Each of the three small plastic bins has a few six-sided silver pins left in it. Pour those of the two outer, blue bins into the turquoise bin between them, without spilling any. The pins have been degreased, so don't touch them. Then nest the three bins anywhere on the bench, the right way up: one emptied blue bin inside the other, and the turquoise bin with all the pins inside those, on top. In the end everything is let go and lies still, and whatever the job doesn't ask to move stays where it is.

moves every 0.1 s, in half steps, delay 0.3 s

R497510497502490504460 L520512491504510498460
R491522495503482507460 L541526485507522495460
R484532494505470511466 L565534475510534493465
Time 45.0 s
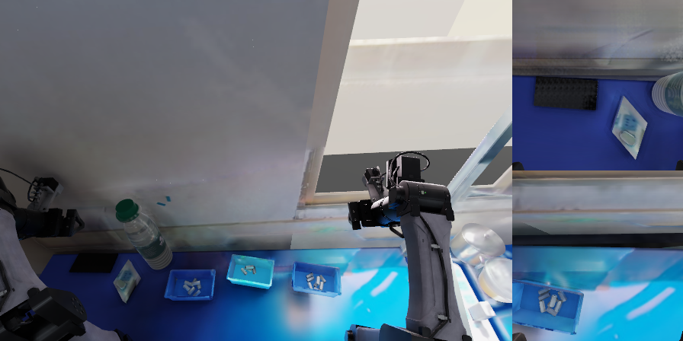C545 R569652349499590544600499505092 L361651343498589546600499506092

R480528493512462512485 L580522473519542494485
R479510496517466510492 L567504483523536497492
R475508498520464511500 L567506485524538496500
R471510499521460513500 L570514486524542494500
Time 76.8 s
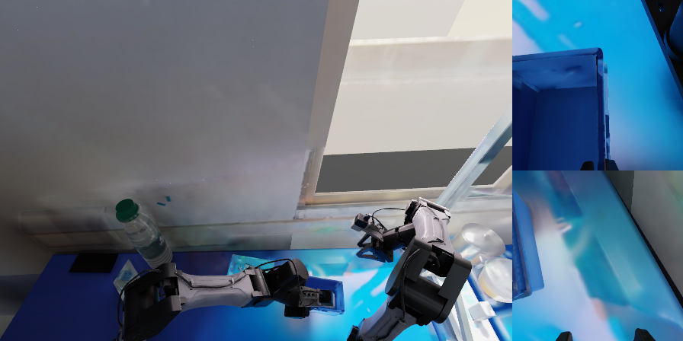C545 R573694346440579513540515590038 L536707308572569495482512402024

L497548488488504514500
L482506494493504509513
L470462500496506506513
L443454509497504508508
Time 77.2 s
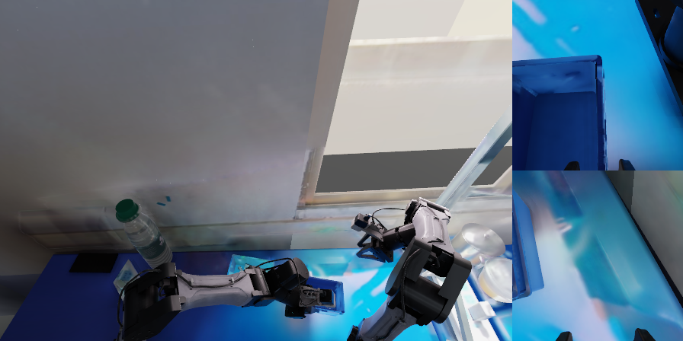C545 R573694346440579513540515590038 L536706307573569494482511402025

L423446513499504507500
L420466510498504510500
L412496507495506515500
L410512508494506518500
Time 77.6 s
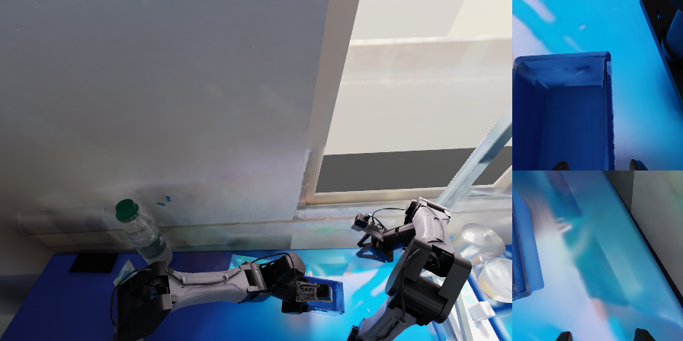C545 R573694346440579513540515590038 L532697311574567496484512402038

L408514509494506518500
L406506509494508516500
L407502507495510513500
L407506500493510514500
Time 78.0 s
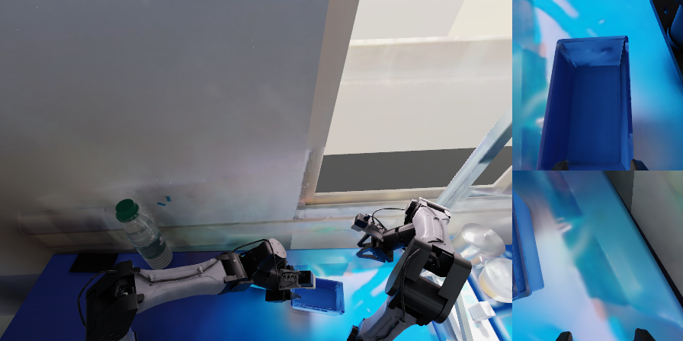C545 R573694346440579513540515590038 L519692316573569500488513402038

L404514499491510515500
L403518498491512515500
L404520499491512515500
L405524497490512517500
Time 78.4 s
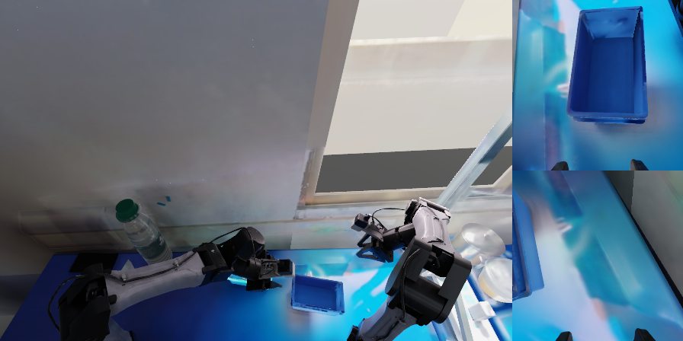C545 R573694346440579513540515590038 L506688322572569503490515402038

L404528495489512515500
L407530491487514516500
L407542491487514516500
L417546489485514515500
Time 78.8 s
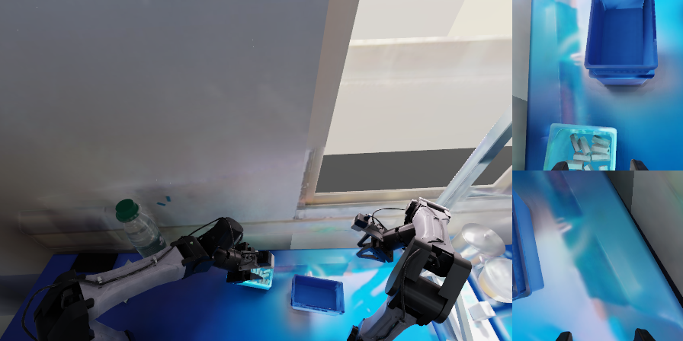C545 R573694346440579513540515590038 L492687327570571505491516402038

L427552486485514515500
L447544477486514513500
L472546470486514508500
L488546466485514506500
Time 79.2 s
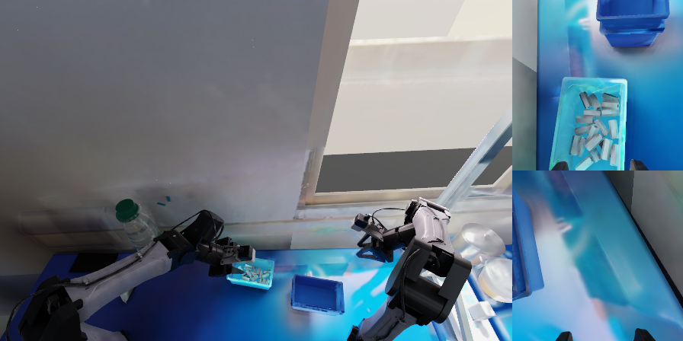C545 R573694346440579513540515590038 L481689331567574506491516402038

L497548468484512504500
L503542477486510502500
L507540480487510501500
L507542480487510501500
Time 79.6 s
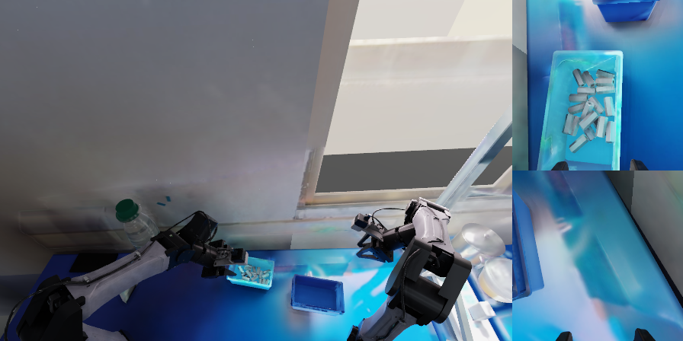C545 R573694346440579513540515590038 L476694331564577504489514402038

L507546480486510502500
L507546480484510504500
L505538481486510504500
L502530480488508503500
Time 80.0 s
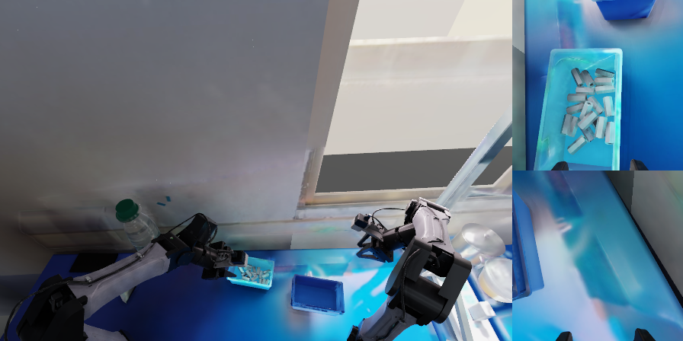C545 R573694346440579513540515590038 L476696331565576504489515402038

L502526480488508503500
L501526478488508503500
L501524478488508503500
L501524478488508503500
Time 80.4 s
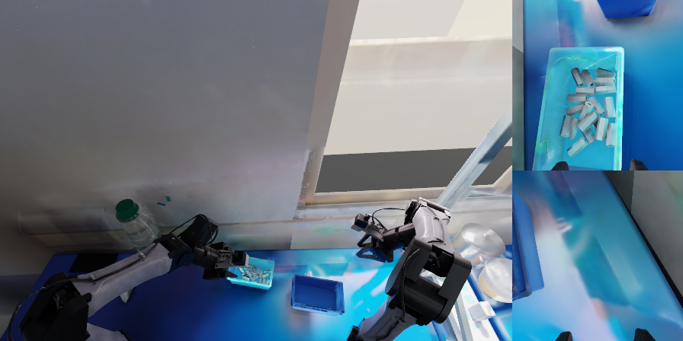C545 R573694346440579513540515590038 L476697332565576504489515402038

L500524478487508505500
L500524478487508505500
L500524478486508504500
L500524478486508504500
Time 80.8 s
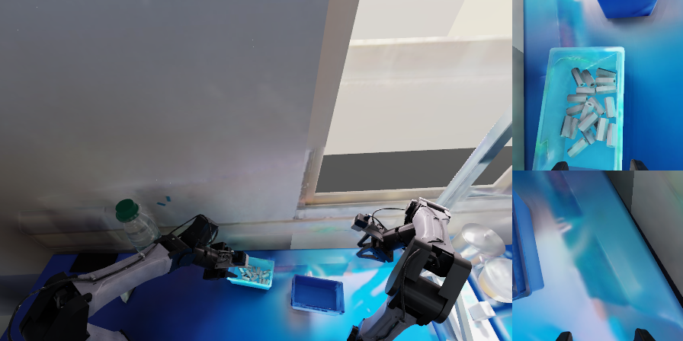C545 R573694346440579513540515590038 L476698332565576505489515402038

L500524478487508505500
L501524478487508505500
L501524478486508504500
L500524478486508504500
L500524478487508505500
L501524478487508505500
L517538473484508504500
L531554471482508503500
L541578468478512505500
L541600463475514508500
L531602465478512509500
L525592466481510506500
L517574469484508503500
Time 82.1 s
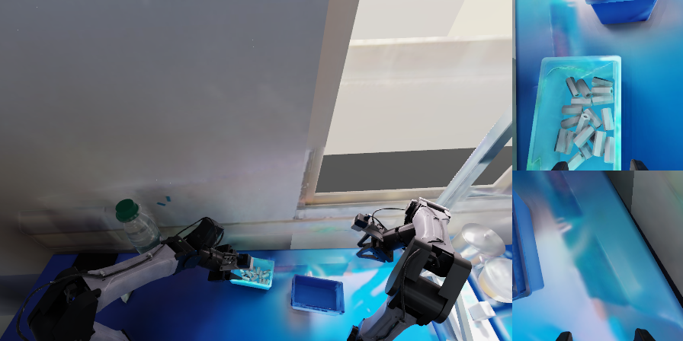C545 R573694346440579513540515590038 L481702331565576502486514402038

L512566473486506502500
L507550475486506502471
L505542476484506504471
L502534475484506504485
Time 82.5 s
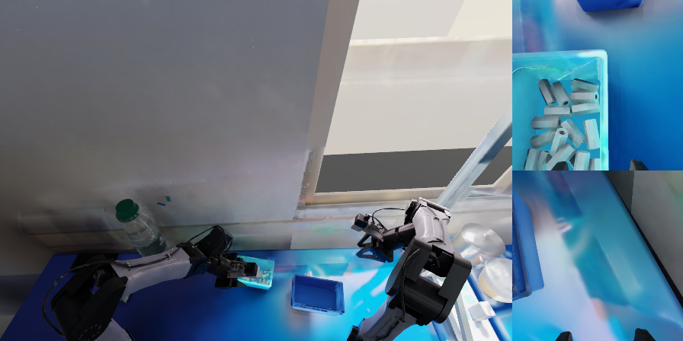C545 R573694346440579513540515590038 L484713329564577498483511402038

L502534473483506505500
L499534472483506505500
L499534472483506505500
L499534472483506507490
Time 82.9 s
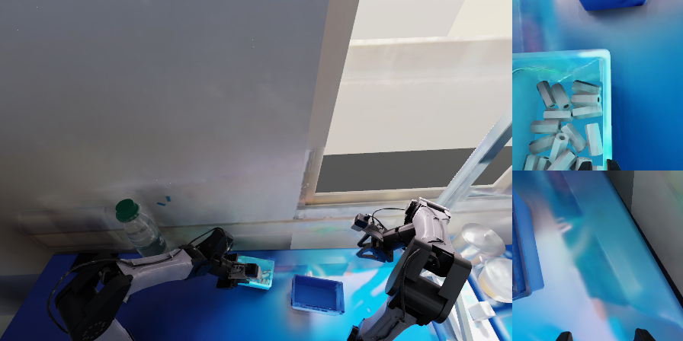C545 R573694346440579513540515590038 L485713329565576498483512402010

L501534471483506507490
L499534472483506507500
L499534472483506507500
L499534472483506507500
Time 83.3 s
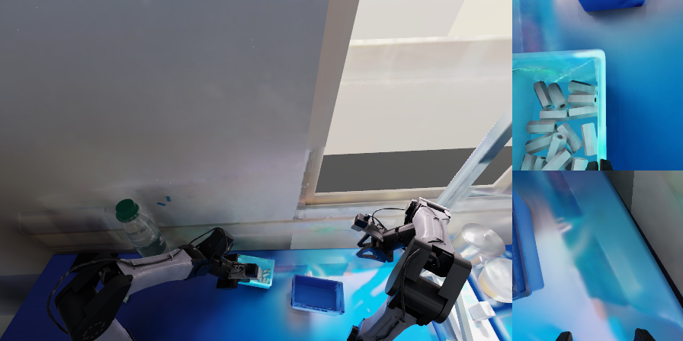C545 R573694346440579513540515590038 L485713329565576498483512402002

L512490482489506500499
L525446492495508493499
L530412494499508492499
L535382496502508488499
L540364498506506489499
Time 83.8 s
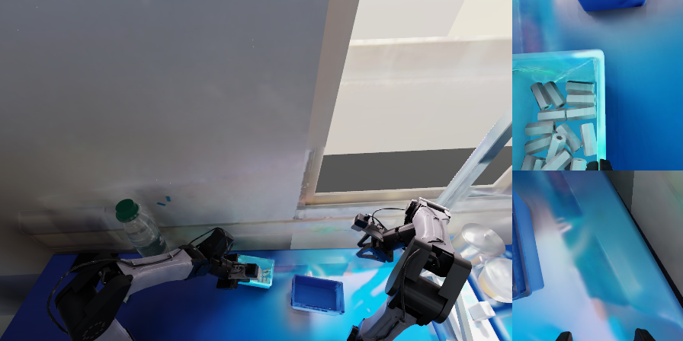C545 R573694346440579513540515590038 L485713329564577497483511402002

L542358495508502492499
L552376489507502497499
L558398484508500503499
L566418481509500505499
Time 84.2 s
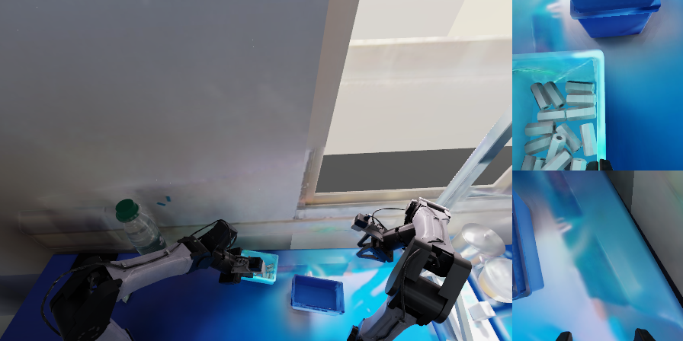C545 R573694346440579513540515590038 L490699329565576498482512402002

L572430485511498506499
L557456495509498505499
L560470498509496507499
L568474497512496508499
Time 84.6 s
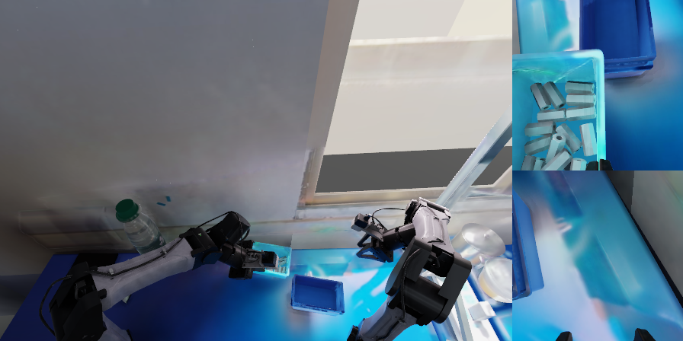C545 R573694346440579513540515590038 L500685326565576501481518404002

L565470501512496503499
L577466493515498500499
L580470494515496500499
L568476502513496501499
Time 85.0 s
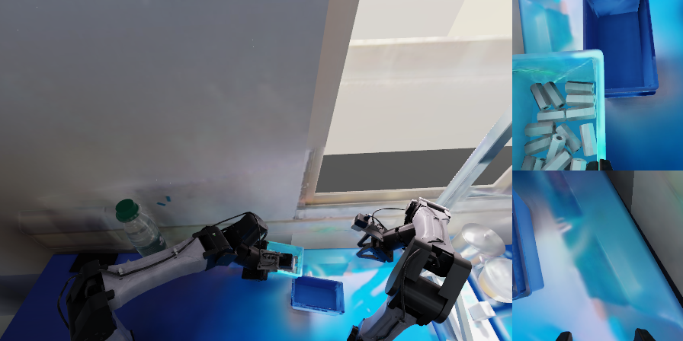C545 R573694346440579513540515590038 L509683324561579504480521404002

L571484498513496499499
L565490499513496501499
L564490501514496498499
L561492500514498498499
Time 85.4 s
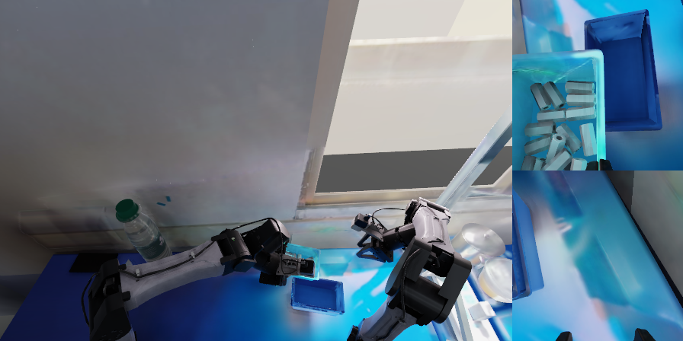C545 R573694346440579513540515590038 L519681321560580507479524405002

L553492502512498497499
L551488507511498495499
L544486507511498495499
L536484509510498493499
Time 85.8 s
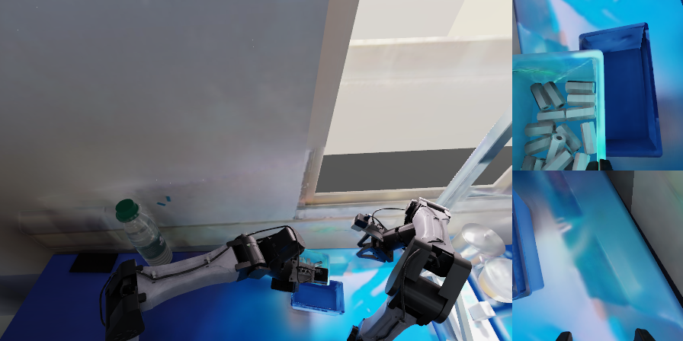C545 R573694346440579513540515590038 L526684319558581510478527406002

L527486508508498494499
L520490507507498495499
L518494507506500498499
L516500506
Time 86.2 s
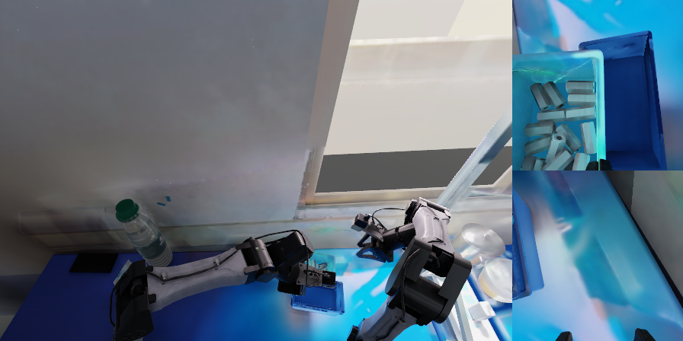C545 R573694346440579513540515590038 L529685318557581511479528407002

L516500506
L516498506
L516500506
L516498506
L516498506
L516498506
L516498506
L516500506
L515498505
L515494505
L515488505505500496499
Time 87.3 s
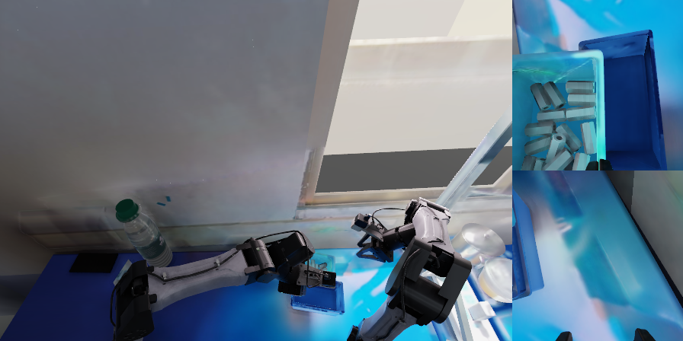C545 R573694346440579513540515590038 L529686318556582512479528406002

L515488505505500496499
L515486505505500496499
L515484505505500496499
L515482505504502494499
L515482505504502494499
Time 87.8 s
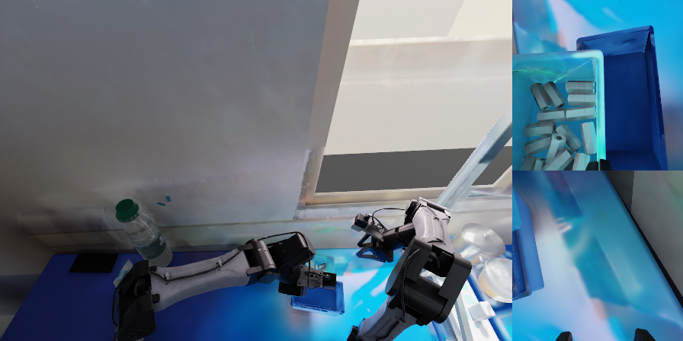C545 R573694346440579513540515590038 L529687318555582512479528406002

L515480505504502494499
L521498487505500496499
L527514471506500498499
L536520457508500494499
L539526453511498491499
L536528463509496492499
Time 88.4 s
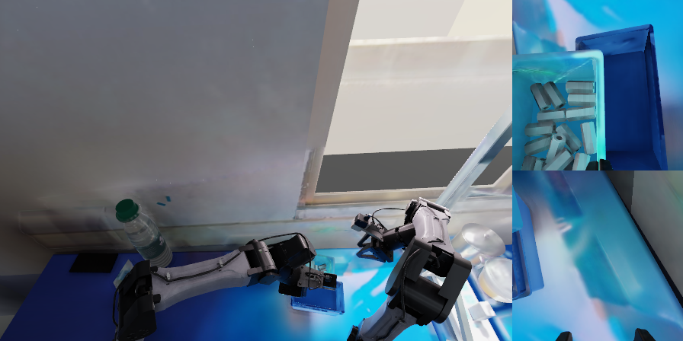C545 R573694346440579513540515590038 L529688318555582513478529407002

L536522476508494492499
L537512484507492491499
L535512485505492491499
L537508480504494490499
